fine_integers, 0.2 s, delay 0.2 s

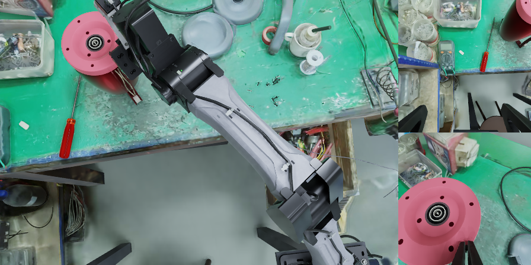R 509 70 208, 63 46 -63, 60 -80 1, 5. L 273 358 320, 49 2 -87, 1 -100 -2, 92. Camera 183 -41 801, 20 -2 -98, -11 -99 0
50927,7003,20806,-24817,-8300,-11920,498,27317,35778,32010,-30190,-51,-7870,9200

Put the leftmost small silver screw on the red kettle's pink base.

51478,8817,22507,-23714,-8708,-12642,266,27307,35768,32020,-30193,-51,-7874,9200
